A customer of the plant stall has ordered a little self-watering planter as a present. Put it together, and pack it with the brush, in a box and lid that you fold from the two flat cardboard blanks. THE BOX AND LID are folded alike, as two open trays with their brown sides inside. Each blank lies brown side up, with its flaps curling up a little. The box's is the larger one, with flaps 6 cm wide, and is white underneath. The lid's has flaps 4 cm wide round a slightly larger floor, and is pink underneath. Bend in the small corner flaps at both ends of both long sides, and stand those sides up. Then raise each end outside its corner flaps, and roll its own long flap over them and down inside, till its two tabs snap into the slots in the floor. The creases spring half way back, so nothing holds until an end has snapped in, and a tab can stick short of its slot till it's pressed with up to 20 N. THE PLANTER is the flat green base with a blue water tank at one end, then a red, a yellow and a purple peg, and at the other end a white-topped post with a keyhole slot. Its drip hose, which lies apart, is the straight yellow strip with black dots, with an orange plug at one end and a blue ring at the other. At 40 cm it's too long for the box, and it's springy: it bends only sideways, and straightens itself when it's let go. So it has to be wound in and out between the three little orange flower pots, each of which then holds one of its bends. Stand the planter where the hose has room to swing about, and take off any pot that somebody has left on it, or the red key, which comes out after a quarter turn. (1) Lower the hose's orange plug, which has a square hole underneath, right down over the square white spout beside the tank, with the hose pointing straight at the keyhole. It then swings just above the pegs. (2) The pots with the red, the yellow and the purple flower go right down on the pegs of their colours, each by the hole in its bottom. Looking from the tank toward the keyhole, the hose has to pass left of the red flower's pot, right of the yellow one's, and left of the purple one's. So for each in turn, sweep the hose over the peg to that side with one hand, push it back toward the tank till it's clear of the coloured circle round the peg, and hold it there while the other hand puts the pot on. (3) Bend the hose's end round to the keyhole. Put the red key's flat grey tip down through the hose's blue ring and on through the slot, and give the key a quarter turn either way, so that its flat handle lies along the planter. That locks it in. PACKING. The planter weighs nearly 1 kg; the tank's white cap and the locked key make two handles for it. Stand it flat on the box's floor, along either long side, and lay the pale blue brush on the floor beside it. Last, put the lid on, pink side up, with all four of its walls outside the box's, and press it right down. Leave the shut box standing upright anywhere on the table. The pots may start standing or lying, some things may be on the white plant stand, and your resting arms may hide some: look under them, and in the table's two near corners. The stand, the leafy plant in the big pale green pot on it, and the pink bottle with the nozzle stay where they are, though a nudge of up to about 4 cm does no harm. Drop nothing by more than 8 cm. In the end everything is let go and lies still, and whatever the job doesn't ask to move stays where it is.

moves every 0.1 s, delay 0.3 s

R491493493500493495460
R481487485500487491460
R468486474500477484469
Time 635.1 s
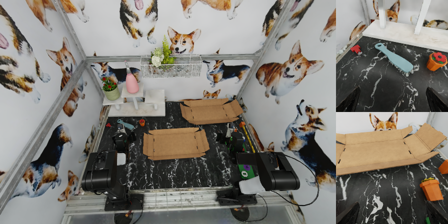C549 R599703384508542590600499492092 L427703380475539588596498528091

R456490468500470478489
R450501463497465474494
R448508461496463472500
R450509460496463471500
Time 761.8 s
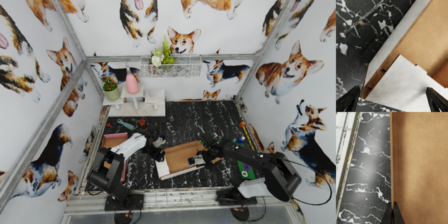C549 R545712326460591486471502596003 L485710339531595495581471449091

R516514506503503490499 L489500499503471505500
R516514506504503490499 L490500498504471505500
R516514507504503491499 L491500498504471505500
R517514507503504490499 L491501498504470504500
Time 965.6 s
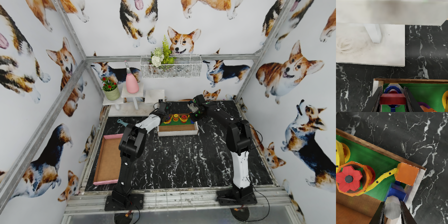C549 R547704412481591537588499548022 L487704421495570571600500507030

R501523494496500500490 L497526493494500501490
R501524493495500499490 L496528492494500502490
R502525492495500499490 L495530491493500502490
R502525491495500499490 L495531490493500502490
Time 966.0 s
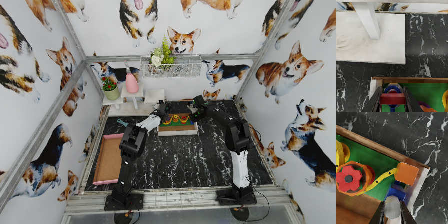C549 R547706411482592535588499548022 L488707421495572569600500507030

R503525490495501499490 L494531490492500503490
R503526490494501499490 L493534488492500503490
R504526489494501499490 L493534488492500503490
R504525489494501499490 L493533488492500503490
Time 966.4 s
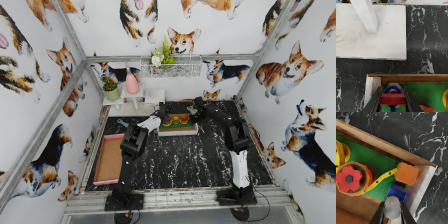C549 R547709411482593533587500549022 L488710419496574567600500506029

R504525489494501499490 L493533488491499503490
R504525489494501499490 L493533488491499503490
R504525489494501499490 L493533488491499503490
R504525489494501499490 L493533488491499503490
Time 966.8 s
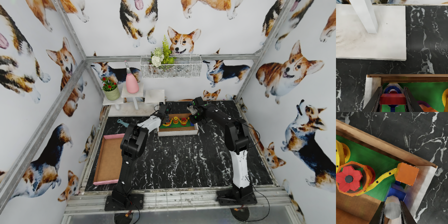C549 R547710411482592533587500549022 L488711420496574568600501505029

R504525489493501499490 L493533488491499503490
R504524489493501499490 L493533488491499503490
R504524488493501499490 L493532488491500502490
R504524489493501499490 L493532488491500502490
R503520491495501499514 L494528490492499502514
R502516494496501500507 L495524493494499501507
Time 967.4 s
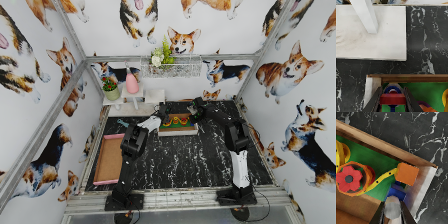C549 R547710411482592534587500549022 L488711420495573568600501506029

R501512496498501500505 L495520495495499501506
R506513491496501497500 L493516496496499501500
R505509483494500496500 L494511498498499501500
R505504477493499496500 L495507501499498500500
R506496469492499495500 L496500498
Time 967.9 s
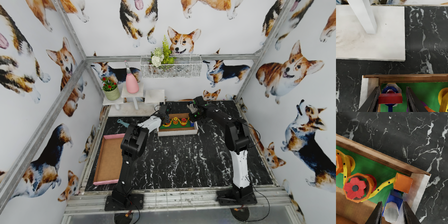C549 R545708415477589540588501547028 L488711420496573568600500505036

R507490463491499495500 L496493496500498500500
R509490457489499494500 L496483490
R510496453487500493500 L496474484
R509511456485499492500 L490466479499496500500
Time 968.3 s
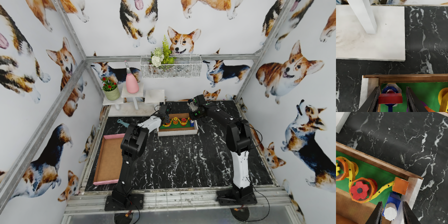C549 R545701416476586544588501547028 L488711420496573568600500505036

R508525461484499492500 L486460477499494499500
R507534465483499491500 L467469482498486496500
R507536467484499491500 L448481486495478495500
R507535469484499492500 L431494490492472494500
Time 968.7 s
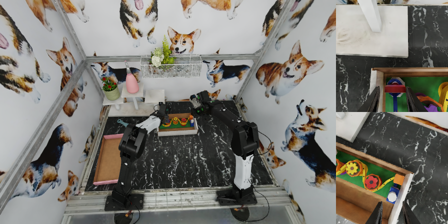C549 R546689413474584548589501547028 L486707417494574567600502507036

R506534470485499492500 L426500490491469494500
R506534470485499492500 L430497490492469493500
R506534470485499492500 L435493492493469493500
R506533470485498492500 L437493494493470493500
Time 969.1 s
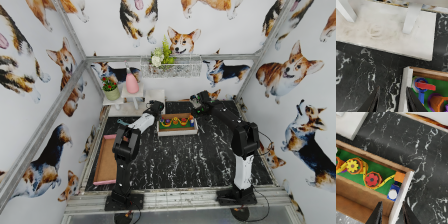C549 R546690412475585547589501546028 L470703413483578560596500528036

R506533470485498492500 L436499493492470493500
R506533471485498492500 L435509489489470493500
R506533471486498492500 L436514486488470493500
R506533471486498492500 L438514486487469493500
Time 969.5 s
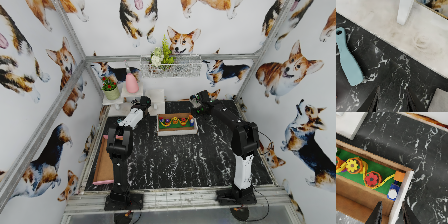C549 R546690412475585546589501546028 L446700413471582549582496557036

R506533471486498492500 L440514487488469493500
R506532472486498492500 L458521489490478495500
R505532472486498492500 L476529487492488496500
R506532472486498492500 L496524487493495497500
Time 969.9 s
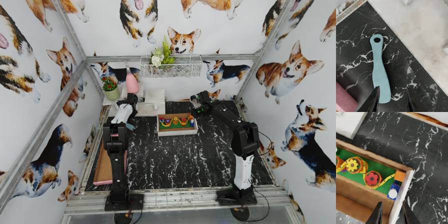C549 R546690412475585546589501546028 L423703412463588531560497580036

R506532472486498492500 L506515492495499498500
R506532472486498492500 L508509496497500498500
R506532472486498492500 L508508496497500498500
R506532472486498492500 L508507496498500498500
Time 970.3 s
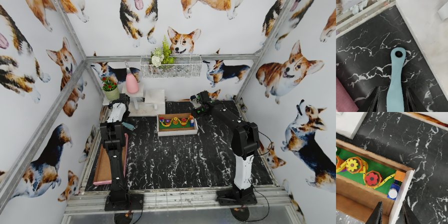C549 R546690412475585546589501546028 L411708410462590520547500588036

R505530474487499492500 L508507496498500498500
R505523479490499494500 L508507496498500498500
R505516486493499495500 L508507496
R506513490494500496500 L508506497
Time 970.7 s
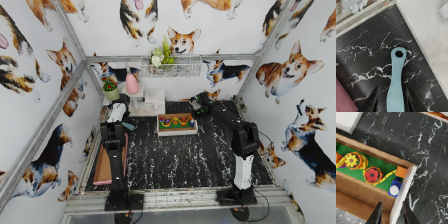C549 R546693409476588542588502547028 L411708410462590520547500588036

R506511492495500496500 L507505498
R505510493495500496500 L507504499
R505510493496500497500 L507503499
R505510493496500497500 L507503499
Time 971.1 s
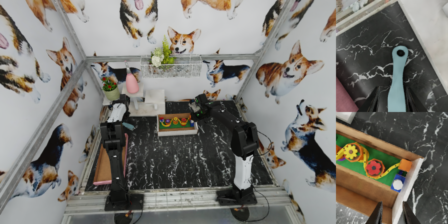C549 R546695406477589538588502547028 L412709409462590519546501589036

R505510494496500497500 L507503499
R504509494496500497500 L507503499
R504508494496500497500 L507503499
R505509494496500497500 L506503499
R505508494496500497500 L504503498
R504508494496500497500 L501503498
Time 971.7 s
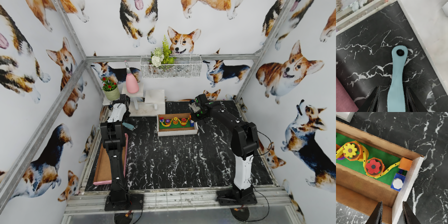C549 R547696406478590538588502547028 L412709409462590519546500589036

R504508494496500497500 L500503498
R504508494496500497500 L500503497
R504508494496500497500 L500503497
R504508494496500497500 L500503497
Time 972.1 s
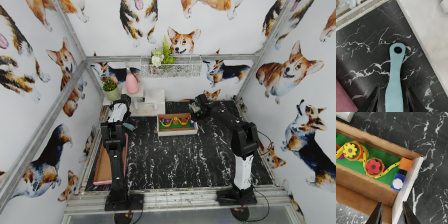C549 R547696406478590538588502547028 L413709409463591520547500588036

R504508495497500497500 L500503497
R503507497498500498500 L499503497
R502506499 L499502498
R501505499
R501505499
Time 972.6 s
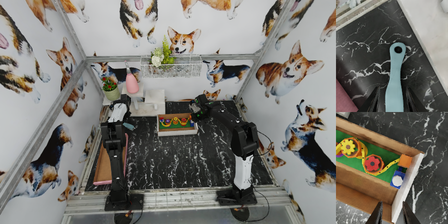C549 R547697405479591536588502547028 L413710409463591520547500588036

R501505499 L498510504499502500524
R501505499 L495519509499503500524
R501505499 L494526510499503500513
R501505499 L492525511
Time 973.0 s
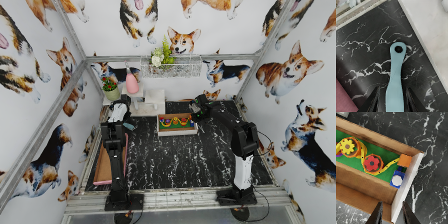C549 R547697405479591536588501547028 L414710409463591519547500588042

R500505499 L490519512502502501500
R500505499 L488517511503501501500
R500505499 L490512508503501501500
R500505499 L492508505
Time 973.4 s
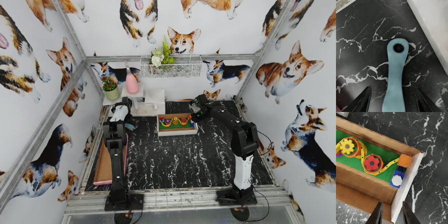C549 R548697405480591536588501547028 L413719410464592517548503588059

R500505499 L494503504
R500505499 L495500504
R500504499 L495500503
R500503499 L495500502
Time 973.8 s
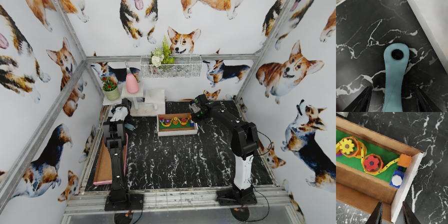C549 R548697405480591536588501547028 L412722411464591518548502587059

L495500502
L495500502
L495500501
L495500502
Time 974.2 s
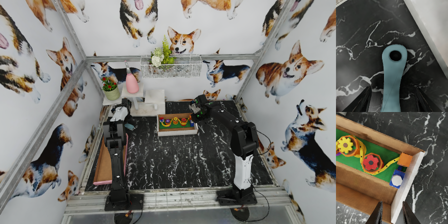C549 R548698404480591535588501547028 L412722412464591519549501587059

L495500501
L495500502
L495501501
L495500502
L495500502
L495500501
L495500501
L495501501
L495501501
L495500501
L495500501
L495500501
L495501501
L495501501
L496500501
L497501501
L497501501
L497500501
R515492485495502498500 L497500501500501500460
R530484470490505496500 L497501501500501500460
R544477457486508495500 L497500501500500500460
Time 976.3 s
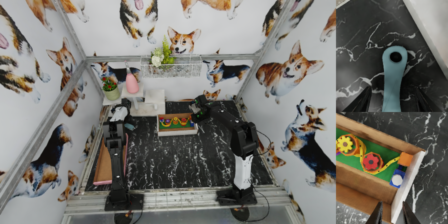C549 R548698404480591535588501547028 L411722412464591519549501587059

R552465450486510495500 L497500501500500500476
R555458448487511495500 L497485501501500501476
R554460445486511494500 L497469501502500501476
R552466442483511494500 L497454502504500501490
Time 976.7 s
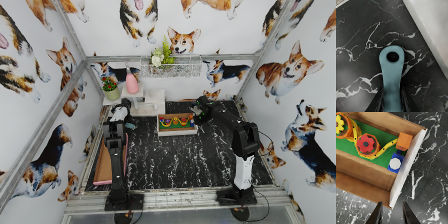C549 R554698397485595526590502544028 L411722412464591519549501587024

R552470440482511494500 L496439504506500502490
R552469440482511494500 L496429505508500502490
R551464440483510494500 L496420505509500502490
R536469455489507496500 L500418503509500502490
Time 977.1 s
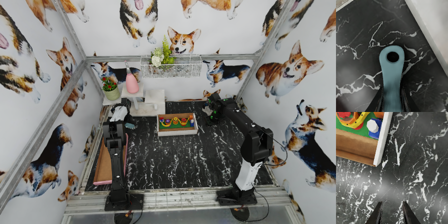C549 R570688384492599514594502535028 L412720411464592518549502587024

R520476470493503497500 L505422499509500502490
R508483482497501498500 L519436493507513503490
R503486489 L533447490506525504490
R502486492 L549460490506537504490
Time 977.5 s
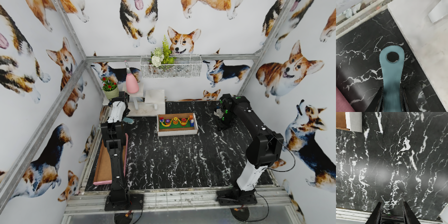C549 R584682372499600500597501524028 L411704414464590523549498587024

R502486494 L560467499508544504490
R502487494 L564472504510547504490
R501487495 L565475507511548504490
R501487495 L565475506512549503490
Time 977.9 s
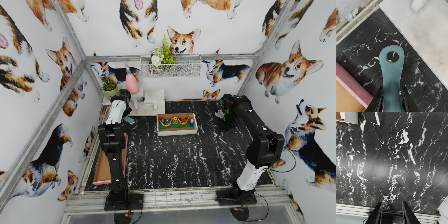C549 R585682370500600497597501524028 L421695408468590529567500574024

R501487495 L565472506512549503490
R501487495 L565471505513549502490
R501488495 L567471504513549502490
R501488494 L568473501512549501490
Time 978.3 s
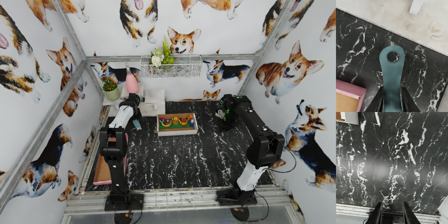C549 R585681370500600497597501524028 L441696405484590541593500536024

R501489495 L569473499511550501490
R501490495 L569474498511550501490
R501490496 L569474496511550501490
R501490496 L570474496511550500490
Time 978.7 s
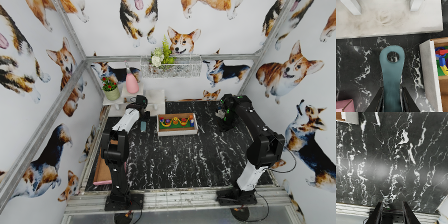C549 R585681369500600497597501524028 L461695404504588547599501489024

R501490496 L571474496510550500490
R501490496 L571480495508550500490
R501490496 L569488491506550501490
R501490496 L567492487504550502490
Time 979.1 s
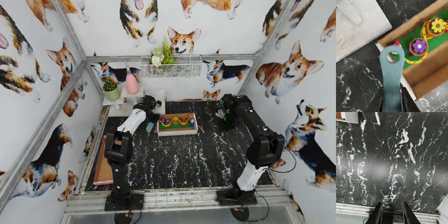C549 R585681369500600496597501524028 L481692402524587544583504445024

R501490497 L566491484504549502490
R501493497 L560494484503545501490
R501496498 L552498482501542501490
R501500499 L533514483496529502490
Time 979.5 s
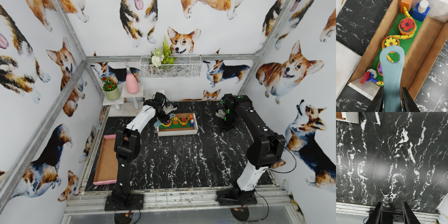C549 R585680369500600497597501524028 L502691402540586531548509413024

L517528485492518503490
L503532486491509503490
L502526491494505501490
L504518496497504498490
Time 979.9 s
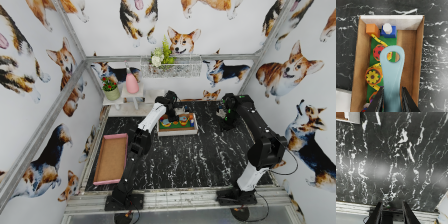C549 R585678368500600498597500524028 L518694400546588516514511402024

L505517498499503498490
L507518501500502497490
L507522501499502497490
L507523502499502497490
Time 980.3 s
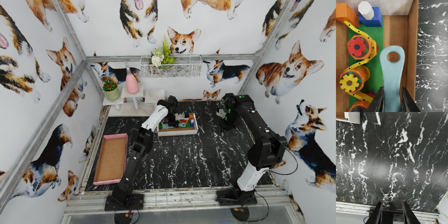C549 R585678368500600498597500524028 L517705397541591506509503400024

L508524503499502497490
L507524501499502498490
L506524500499502498490
L504521498498502499490
